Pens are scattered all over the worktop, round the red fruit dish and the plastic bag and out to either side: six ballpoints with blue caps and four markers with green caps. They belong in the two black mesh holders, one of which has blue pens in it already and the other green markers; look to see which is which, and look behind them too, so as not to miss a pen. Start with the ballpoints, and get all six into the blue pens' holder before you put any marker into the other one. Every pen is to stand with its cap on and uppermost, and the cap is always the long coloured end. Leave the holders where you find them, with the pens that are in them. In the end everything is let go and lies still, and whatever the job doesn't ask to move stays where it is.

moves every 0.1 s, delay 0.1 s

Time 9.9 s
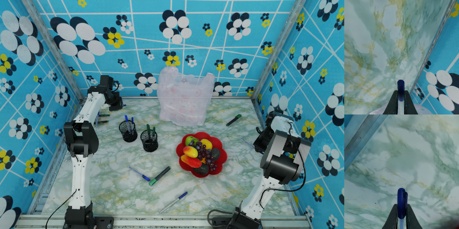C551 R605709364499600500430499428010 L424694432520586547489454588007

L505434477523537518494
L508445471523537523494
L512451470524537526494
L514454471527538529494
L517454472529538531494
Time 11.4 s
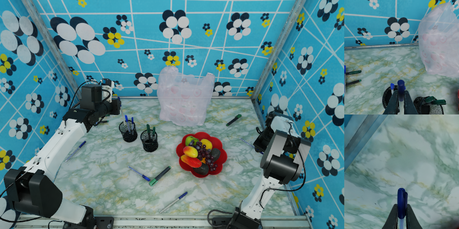C551 R605709364499600500430499428010 L437653396525556579597488477007

L503510519507502507494
L502507518505500504494
L502507516503500503494
L502507515502500502494
L502508515
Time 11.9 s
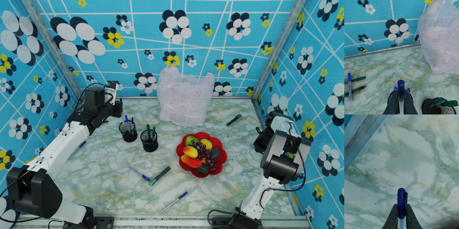C551 R605709364499600500430499428010 L437654398524554581596497473007

L502508515
L502506512
L501500508
L501494504503500500494
L500494502
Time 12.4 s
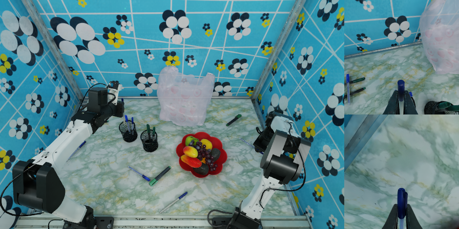C551 R605709364499600500430499428010 L438658401523554581596499473007

L500496501
L500497500
hold
hold
hold
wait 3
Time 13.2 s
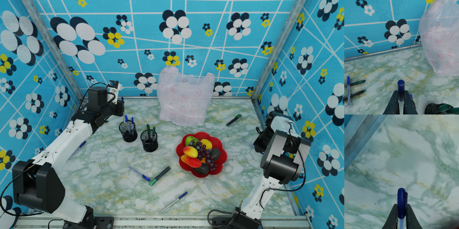C551 R605709364499600500430499428010 L438656401524553582596499473007

hold
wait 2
R497490494497500501491 L500506501502499500494
R494481488494499502491 L500510503504499500494
R485460492494493501491 L501529502503500500494
R478440500496487499491 L501547499
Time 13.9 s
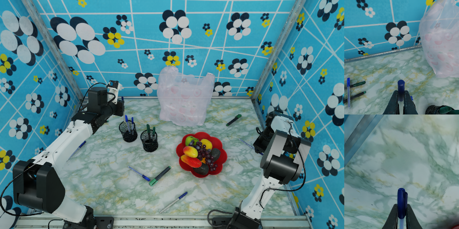C551 R604708362497600496431496428010 L438657402524551583596499473007

R462430510499476495491 L501560496500500500494
R451426512500468493491 L501564496499500500494
R442430510501460489491 L501558496499500500494
R441434509502457487491 L500553496498500501494
R443441508503454484491 L500537496498500500494
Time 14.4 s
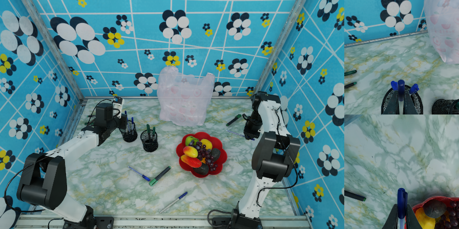C551 R585687371504600497461499408010 L437681399523556580596499473007

R445446509504452481491 L500526497498500500494
R447450511506451479491 L501516497499501500518
R447451512507451477491 L500513496499500500518
R446452514510451476491 L500515495498500501515
R446455517511452475491 L500518493496500501500
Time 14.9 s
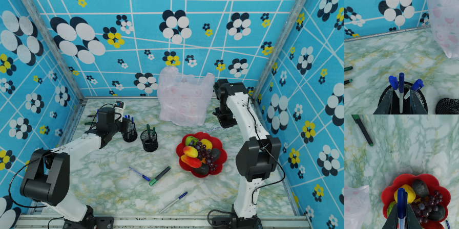C551 R556672377521597511527505404010 L437686399523556579596499473024

R443460518513454473491 L498515487494500501500
R441462521515455472491 L496513480492500501500
R436463522517458472491 L490499468491499500500
R432462526521460473491 L484482459491497499500
R428459527525464474491 L466466474492489496500
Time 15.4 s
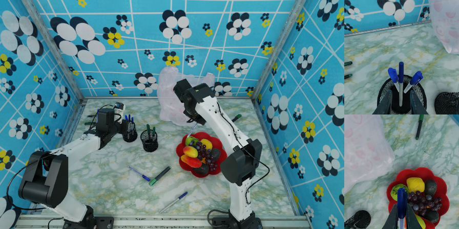C551 R529662380530588537577501436010 L437687396522560577596499473024

R425457526529467474491 L451463493491482493500
R420455527533472477491 L438484517486478494500
R417453526536476480491 L436505528483478495500
R415453525539484486491 L442538530478483498500
R414453524541489491491 L445558526475486500500
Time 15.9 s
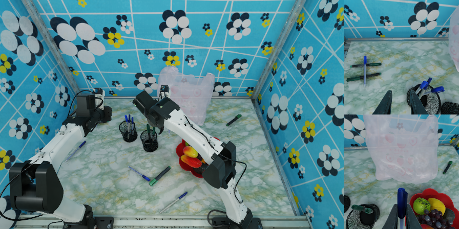C551 R491654385523562575597484483010 L416669401508562578600494495024

R416457522541495500491 L450563524476489501500
R420462519540499507491 L452559524478491502500
R426469517537501515491 L454558524481492502500
R431473515534501522491 L455560523483494502500
R444482514529499524491 L459562518485495502500
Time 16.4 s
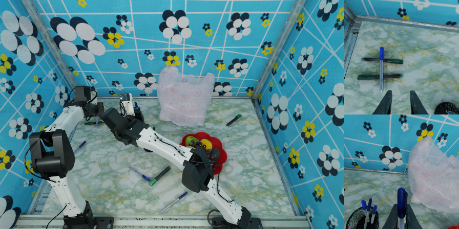C551 R458654390513532594598481493010 L398687415498578563599495510024

R455488515524498524491 L463561515486496501500
R477494515517500518491 L473549508489497500500
R492500516510502512491 L480537505492498500500
R500492511507502509491 L489523498494499500500
R503484507506502509491 L494514495495499500500
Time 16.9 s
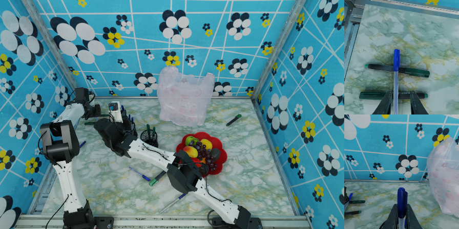C551 R440665395505514599600495496010 L385706425493584553599498516024

R504479505506502509491 L496512493495499500500
R504481505505502508491 L497513492495499499500
R505483505504502507491 L497514492495499499500
R505483505504502507491 L497514491495499499500
R505484504504502506491 L497513492495499499500
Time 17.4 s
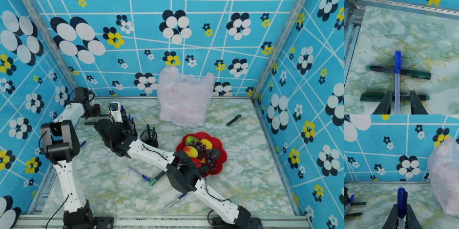C551 R439664395505512599600497495010 L384706425493585553599499516024

R504485503503502505491 L497511493496499499500
R503488501502501504491 L498508495
R502490500502501503491 L500503498
R501491499
R501492499
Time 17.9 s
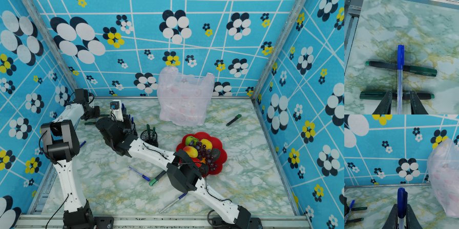C551 R440662396506510599600501494010 L383709424493587549599499517024

R501494499
R500495499
R500495499
R500495499
R500495499
R500495499
R500495499
R500496500
R501497500
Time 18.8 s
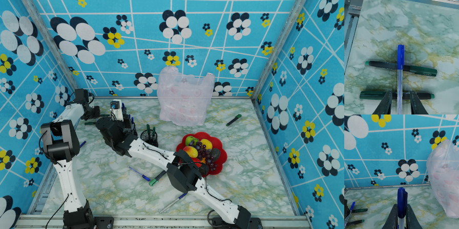C551 R440661396506509599600503493010 L383709424493587549599499517024

R500498500
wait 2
R501505499500500502491 L500508502501501501500
R501511499501500505491 L499517505
R502530498500500506491 L499522505
R503547497499499506491 L498525504500501500500
R503561496498499505491 L498521503
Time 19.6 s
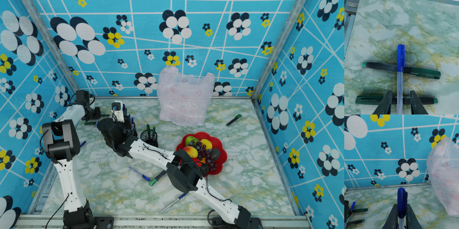C551 R441665396506509599600505493010 L383713424493587549599499517024

R503565496497499504491 L499516503500501500500
R502556496498499504491 L499512504
R501552497497499503491 L499512503
R500546498497499501491 L499509502500501501495
R500544498497499499491 L499507501500501501495
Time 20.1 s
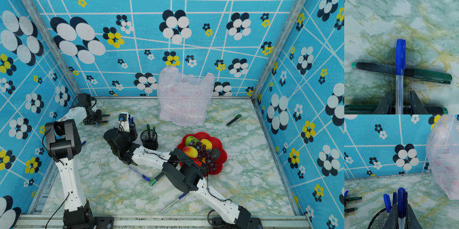C551 R443681394507512599599507492010 L383719424493587548599499517024

R499541498497499497516 L499505501500501501488
R499540499496499496516 L499504501500501501490
R500539499496499496513 L499504501500501501484
R500539499496499496500 L499504501500501501489
R501537492496500494500 L500504501500501500494
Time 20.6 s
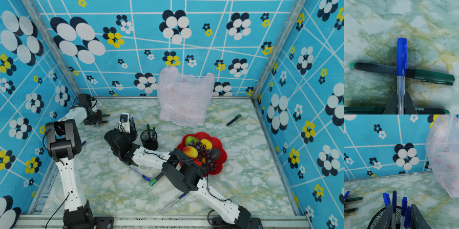C551 R444682394507512599599509492025 L383719424493587548599499516007

R502534485495501493500 L500505500500501500494
R509520469494502487500 L500503498499501500494
R513501453494502483500 L500501496
R530479447492501474500 L502491493497501499494
R545453450492500470500 L503481491496502499494
